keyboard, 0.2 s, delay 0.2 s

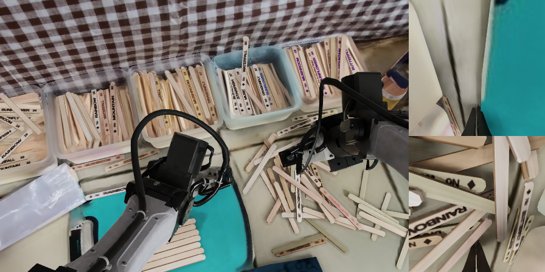R 245 745 335, -11 94 32, -31 -33 89, 0. L -67 745 268, -12 86 50, 15 51 -85, 0. Camera 758, 1 90 43, 100 -1 0

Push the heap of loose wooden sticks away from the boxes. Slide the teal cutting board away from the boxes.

R> a3 r9 w8 i3 j1 L> a15 r10 w3 i1
